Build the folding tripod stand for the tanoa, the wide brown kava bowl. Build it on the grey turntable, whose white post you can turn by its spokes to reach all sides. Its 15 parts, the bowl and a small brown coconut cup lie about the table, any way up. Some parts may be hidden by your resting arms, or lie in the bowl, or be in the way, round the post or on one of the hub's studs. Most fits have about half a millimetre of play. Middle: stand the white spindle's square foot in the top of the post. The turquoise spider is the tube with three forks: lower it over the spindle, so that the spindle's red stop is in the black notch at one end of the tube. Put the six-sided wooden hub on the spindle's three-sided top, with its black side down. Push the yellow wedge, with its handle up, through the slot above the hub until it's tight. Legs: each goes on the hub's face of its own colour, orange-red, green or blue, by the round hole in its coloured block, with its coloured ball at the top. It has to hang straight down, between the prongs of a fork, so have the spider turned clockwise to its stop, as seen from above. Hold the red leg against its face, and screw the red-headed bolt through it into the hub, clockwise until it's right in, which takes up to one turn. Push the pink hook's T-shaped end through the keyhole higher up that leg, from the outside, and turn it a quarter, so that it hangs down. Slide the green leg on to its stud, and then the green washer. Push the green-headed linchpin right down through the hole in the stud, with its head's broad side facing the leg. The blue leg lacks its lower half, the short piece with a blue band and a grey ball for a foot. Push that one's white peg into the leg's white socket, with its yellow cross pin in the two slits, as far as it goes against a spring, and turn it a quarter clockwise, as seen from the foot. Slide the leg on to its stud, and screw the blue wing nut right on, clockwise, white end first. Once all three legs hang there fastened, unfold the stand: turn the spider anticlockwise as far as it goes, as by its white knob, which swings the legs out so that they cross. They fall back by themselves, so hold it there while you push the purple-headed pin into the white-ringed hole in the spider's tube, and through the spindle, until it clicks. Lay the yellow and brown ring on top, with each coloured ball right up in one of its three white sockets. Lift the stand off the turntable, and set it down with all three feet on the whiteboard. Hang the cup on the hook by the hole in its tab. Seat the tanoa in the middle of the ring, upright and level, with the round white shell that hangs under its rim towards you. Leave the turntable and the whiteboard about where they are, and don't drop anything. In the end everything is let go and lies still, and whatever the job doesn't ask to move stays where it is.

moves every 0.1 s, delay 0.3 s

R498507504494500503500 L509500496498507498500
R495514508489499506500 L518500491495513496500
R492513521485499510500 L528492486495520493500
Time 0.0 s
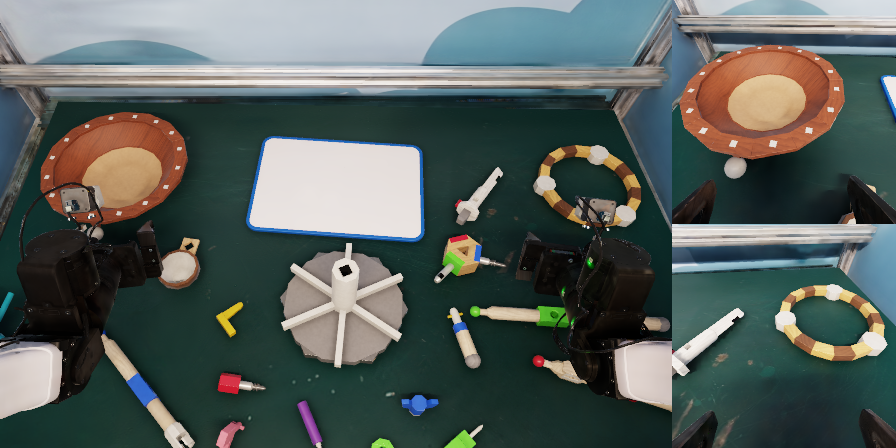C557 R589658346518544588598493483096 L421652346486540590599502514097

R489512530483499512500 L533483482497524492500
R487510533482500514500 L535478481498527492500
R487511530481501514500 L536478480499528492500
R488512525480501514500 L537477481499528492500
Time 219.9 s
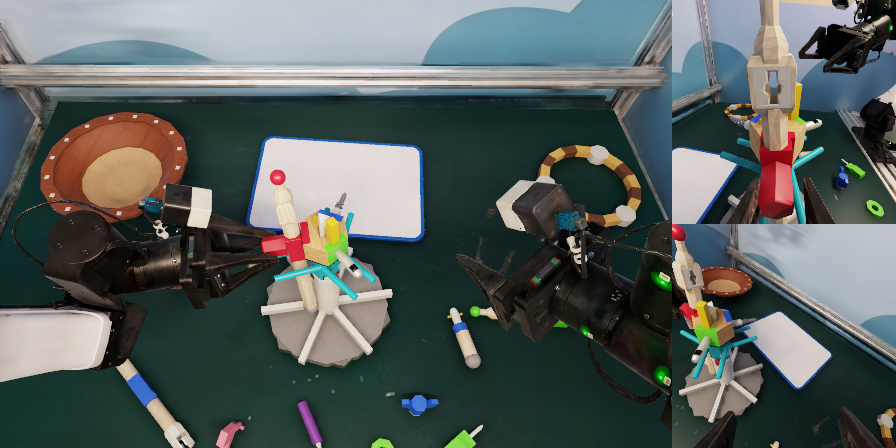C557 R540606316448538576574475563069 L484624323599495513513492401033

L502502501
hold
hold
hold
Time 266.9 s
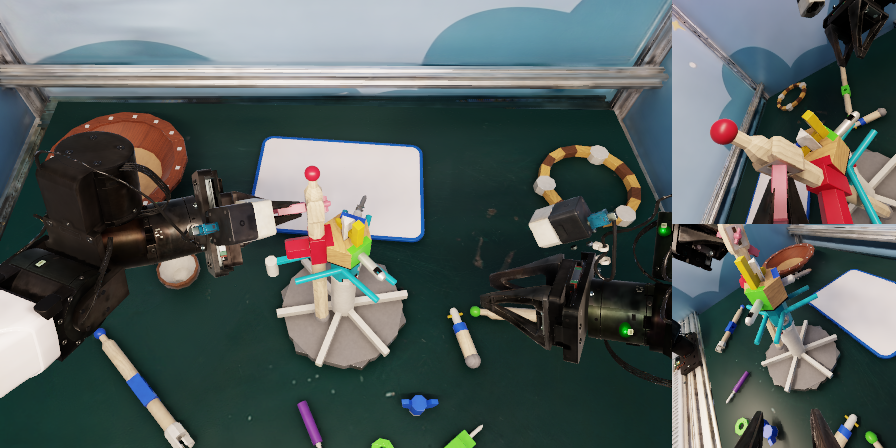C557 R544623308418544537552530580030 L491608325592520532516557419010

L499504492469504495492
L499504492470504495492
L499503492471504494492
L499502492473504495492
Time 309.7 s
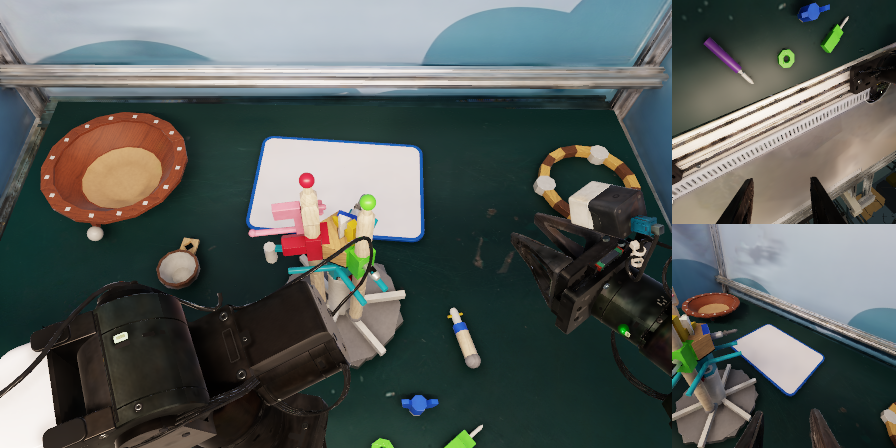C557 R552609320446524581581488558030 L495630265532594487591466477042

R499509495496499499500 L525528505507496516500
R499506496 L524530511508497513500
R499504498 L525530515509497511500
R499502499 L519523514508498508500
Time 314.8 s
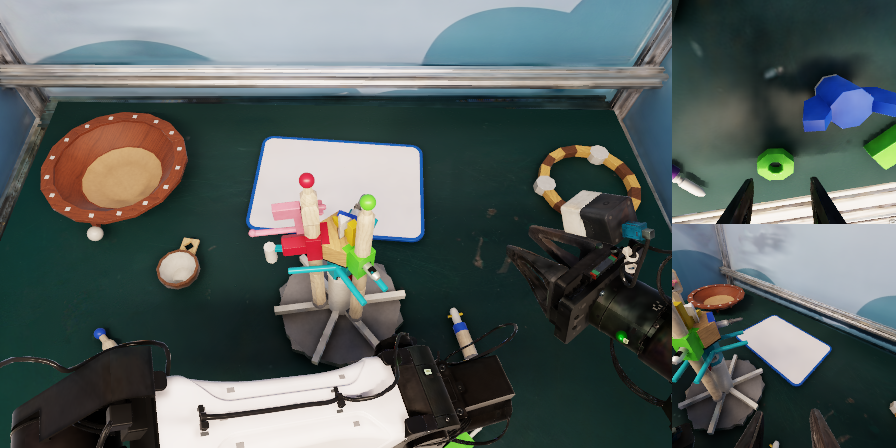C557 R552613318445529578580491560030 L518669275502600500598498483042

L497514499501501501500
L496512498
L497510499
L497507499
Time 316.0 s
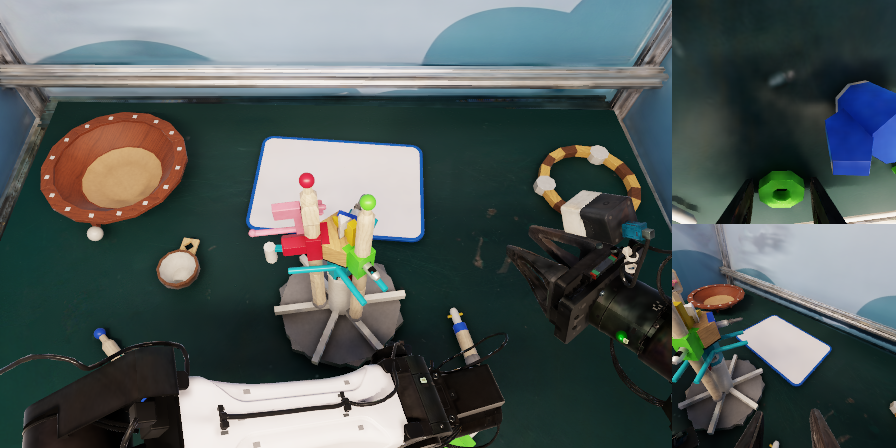C557 R552613318445529578580491560030 L517675274501600500598499482042

L499500500500500501460
L499500500499500501460
L499500500499500500472
L499500500499500500472
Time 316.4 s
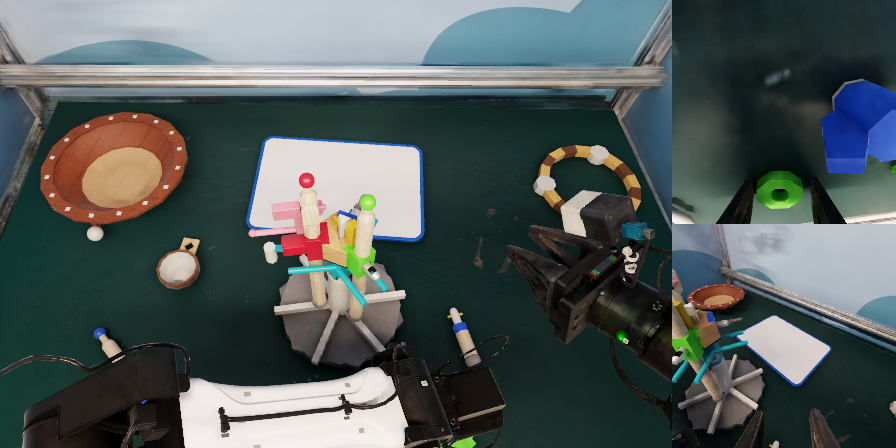C557 R552613318445529578580491560030 L517675274501600500598499482036

L499500500499500500472
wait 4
L494487496498500503490
L489474494497500505490
L493460490496500502490
L502449488496500497490
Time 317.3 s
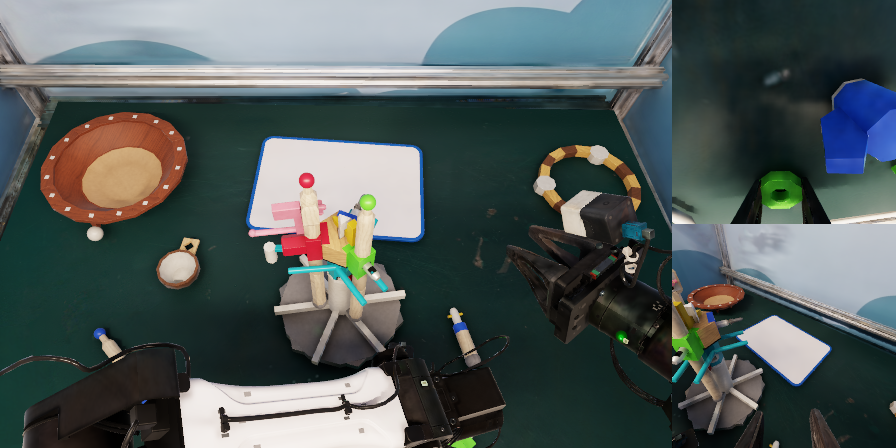C557 R552613318445529578580491560030 L517675274501600500598499481029

L508444487495500493490
L512440486495501488490
L514440485494502485490
L514440484493503483490
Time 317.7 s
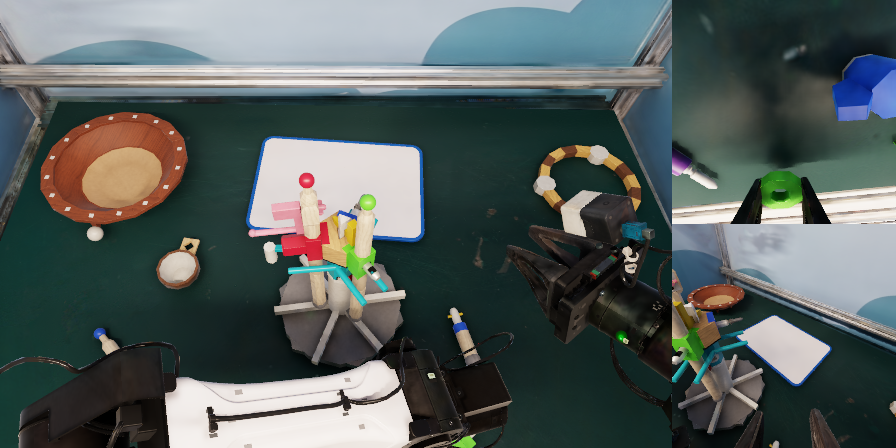C557 R552613318445529578580491560030 L515668272496600496598503481029

L513449487494503485490
L513448488495503483490
L512446489494504482490
L512441490494504480490
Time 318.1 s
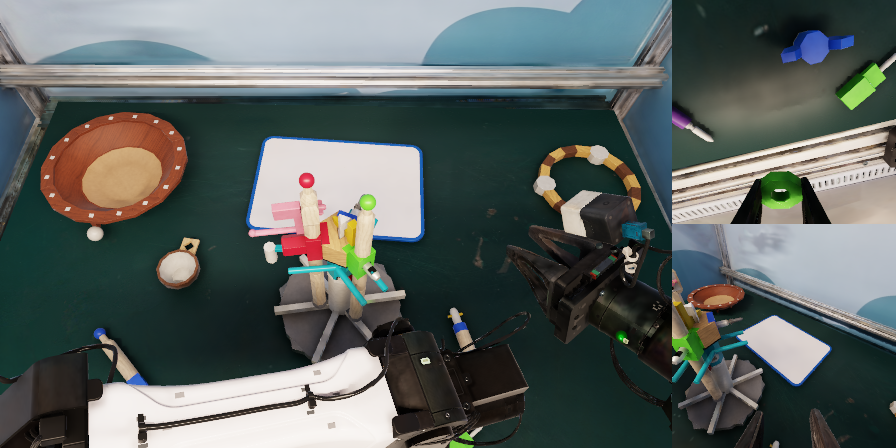C557 R552613318445529578580491560030 L518655269507599490598491480029

L514435493495505476490
L513434495495505474490
L512440497496504476490
L514439499497505474490
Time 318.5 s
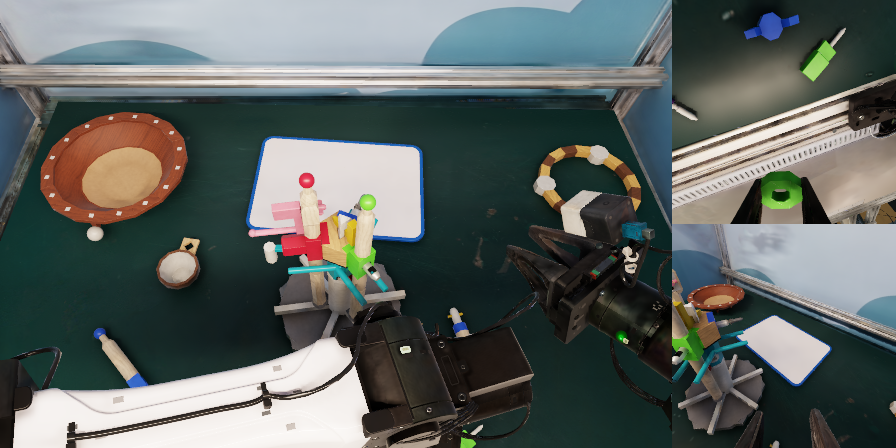C557 R552613318445529578580491560030 L521644266519597485595477477029

L514437500497506473490
L513442501498505474490
L513437503499506472490
L513434504500507470490
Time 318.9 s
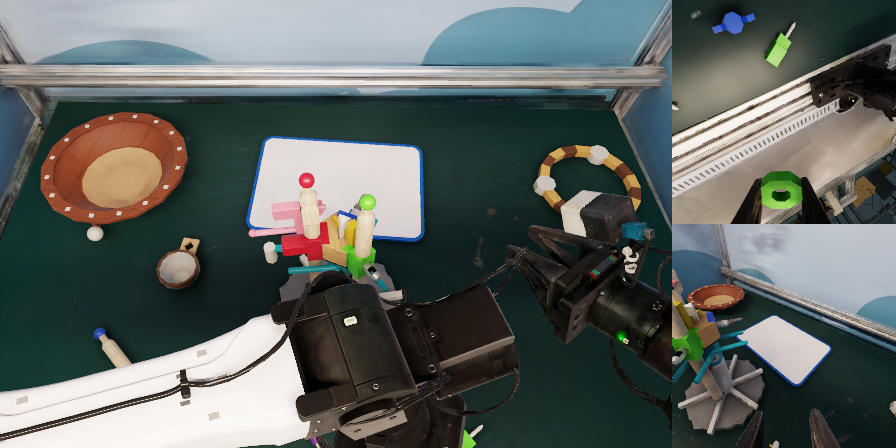C557 R552613318445529578580491560030 L523631265535591479589461476029

L512439504501506472490
L510436507503507470490
R499500499 L508432507503508469490
L507438507504507472490
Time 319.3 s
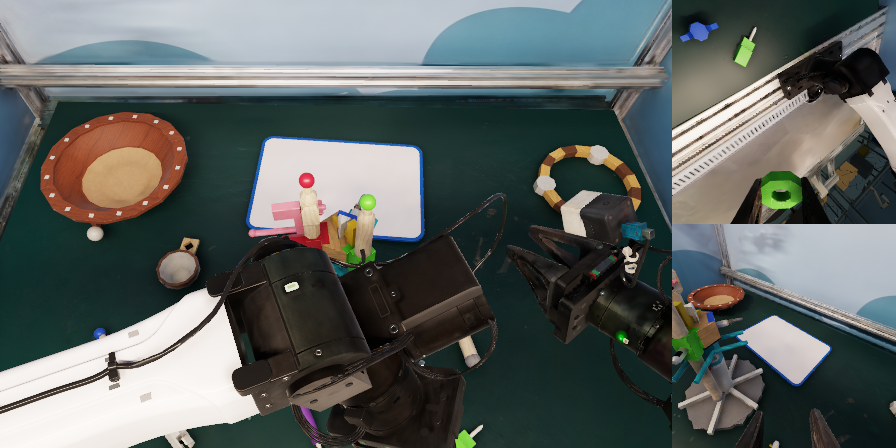C557 R552613318445529578580491560030 L524620267550583474580445475029

R494495496502496500519 L505435509505508470490
R488490492504492499519 L503432509506509468490
R487489492504491499511 L503438509506508471490
R480478486508486499500 L499433512508508468490
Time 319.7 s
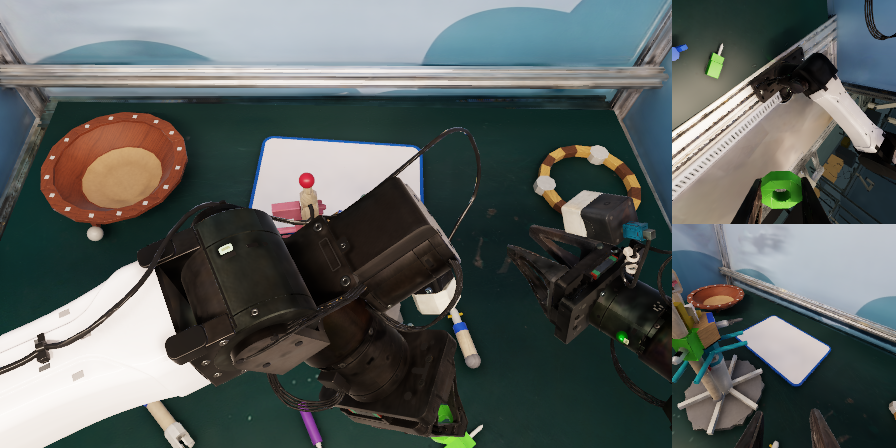C557 R552612318445529578580491560034 L525609270563572472567431473029

R475467481511482499500 L497429513510510466490
R470456474515479499500 L491426520512510463490
R469452471517478499500 L486427525514510461490
R472456470516479499500 L484435526515510464490
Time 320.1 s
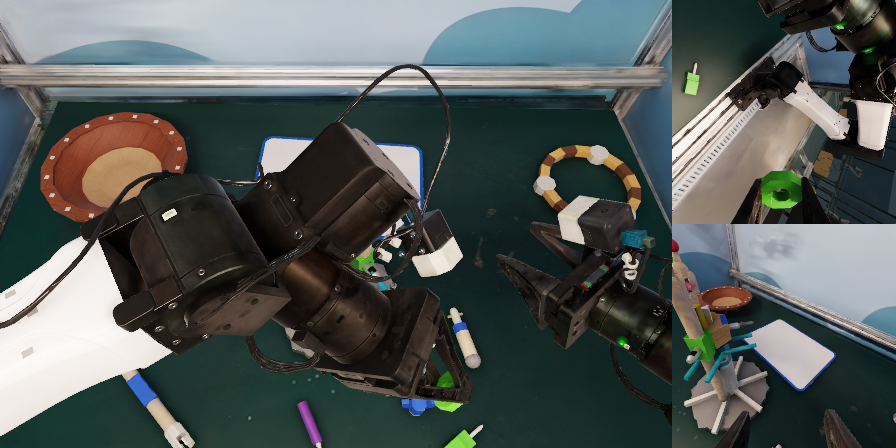C557 R549610316440526575575487565049 L525600275575560470552420470029

R475460471514480500500 L482445526516509467490
R480467475511484500500 L485457518514509474490
R480466473512484500500 L487470516512507479490
R480464470513483500500 L490479516511506483490
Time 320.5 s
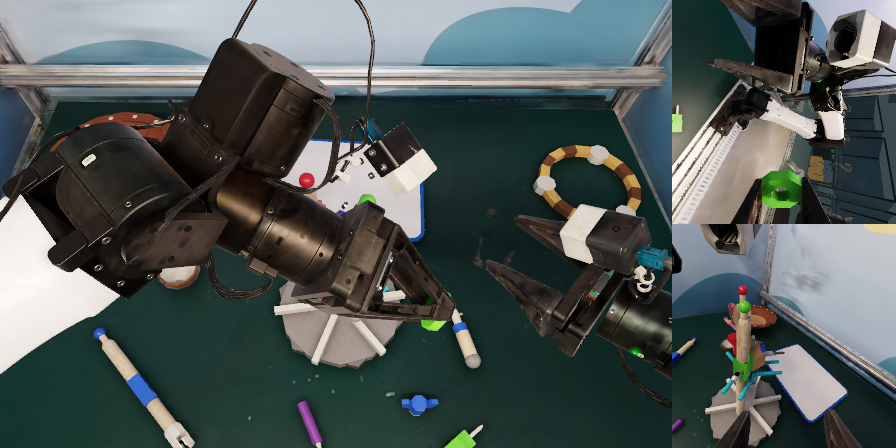C557 R541598309426516566562476575049 L520586288588540473529412463029

R484469475511486500500 L493484511509505486490
R486470476511488501500 L496484505508504489490
R486473478510489501500 L500484499507505491490
R488475480509490501500 L501484497507504492490
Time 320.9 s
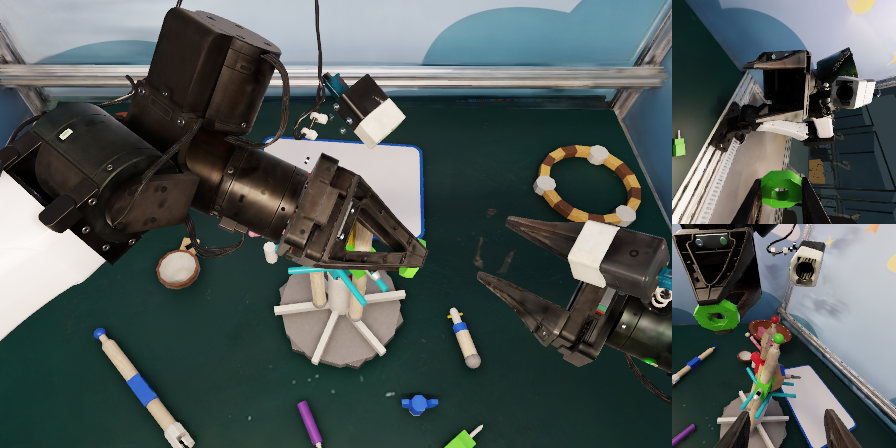C557 R536590302418509556550467580049 L516583296592529473516411458029

R489474482509491502500 L501485497506504493490
R490476485509493502500 L501485497506503493490
R490478486508493502500 L501485497506503493490
R492479489507495501500 L501487498505503494490
